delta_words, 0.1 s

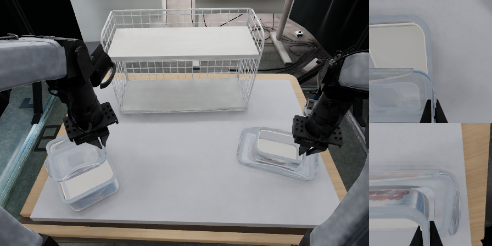R 299 519 354, -1 100 -1, 96 1 -29, 9. L -204 470 347, 0 100 0, 87 0 49, 6. Camera 556, -1 75 66, 100 1 0

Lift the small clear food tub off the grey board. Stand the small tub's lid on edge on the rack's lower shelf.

R left 3 up 28 near 9 tipnear 2 close 9 L right 1 up 23 near 2 tipnear 1 close 6
